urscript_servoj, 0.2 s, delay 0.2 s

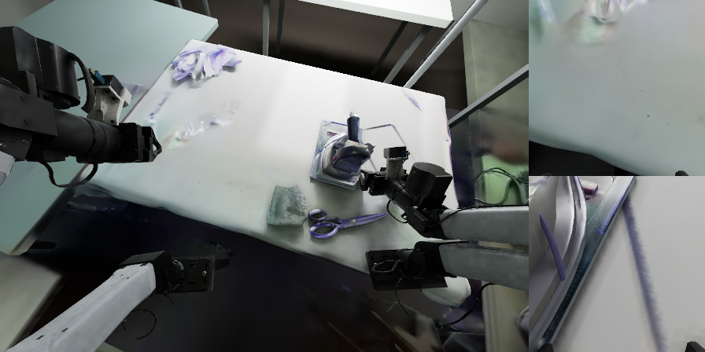R joints 1 81 2 41 -2 -1, 276 -298 13, 79 5 -61, 5 -100 -2, 78. L joints 6 67 67 -67 2 5, 258 329 214, 41 0 -91, 1 -100 0, 70. Camera 38 78 562, 39 -3 -92, -4 -100 2
servoj([0.0209, 1.4136, 0.0328, 0.7196, -0.0303, -0.0109]) # right
rq_move(45) # right
servoj([0.1002, 1.1616, 1.1699, -1.1629, 0.0393, 0.0831]) # left
rq_move(65) # left

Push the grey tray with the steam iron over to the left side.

servoj([0.1933, 1.4352, 0.0546, 0.7237, -0.1410, 0.0535]) # right
rq_move(40) # right
rq_move(66) # left
